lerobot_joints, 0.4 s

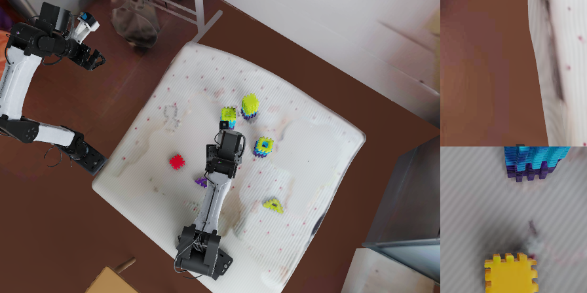R joints 22 81 56 -36 -9 -13, 313 -157 131, 40 33 -85, 60 -80 -3, 73. L joints 12 76 97 -83 6 11, 274 352 315, 48 0 -88, 0 -100 0, 94. Camera 30 -353 1234, 25 18 -95, 60 -80 0
{"right_j1.pos": 21.8, "right_j2.pos": 80.9, "right_j3.pos": 56.4, "right_j4.pos": -35.6, "right_j5.pos": -8.8, "right_j6.pos": -12.7, "right_grip.pos": 77, "left_j1.pos": 12.3, "left_j2.pos": 75.7, "left_j3.pos": 96.7, "left_j4.pos": -82.8, "left_j5.pos": 6.3, "left_j6.pos": 10.9, "left_grip.pos": 100}

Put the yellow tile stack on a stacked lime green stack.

{"right_j1.pos": 18.4, "right_j2.pos": 66.3, "right_j3.pos": 37.4, "right_j4.pos": -22.0, "right_j5.pos": -13.0, "right_j6.pos": -15.3, "right_grip.pos": 77, "left_j1.pos": 12.3, "left_j2.pos": 75.7, "left_j3.pos": 96.7, "left_j4.pos": -82.8, "left_j5.pos": 6.3, "left_j6.pos": 10.9, "left_grip.pos": 100}
